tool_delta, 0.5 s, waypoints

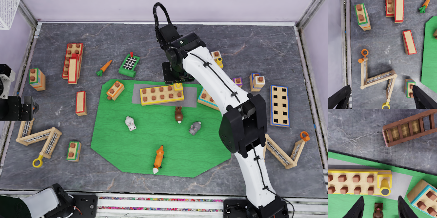R 31 768 426, -4 98 18, 99 2 14, 48. L -436 667 280, 2 91 40, 100 -1 -2, 92. Camera 863, -2 93 38, 100 2 0

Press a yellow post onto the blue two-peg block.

R497506503497498500499 L500500500500500500500
